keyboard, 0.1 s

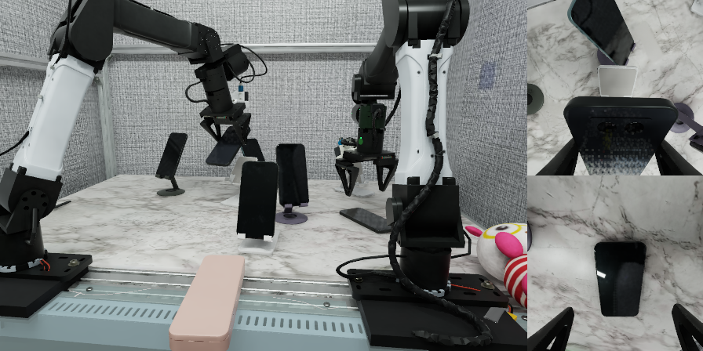R 243 197 749, -1 100 3, 91 -1 41, 97. L -85 93 855, 19 90 39, 89 0 -45, 73. Camera 276, 0 22 98, 100 0 0

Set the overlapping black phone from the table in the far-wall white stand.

L> x11
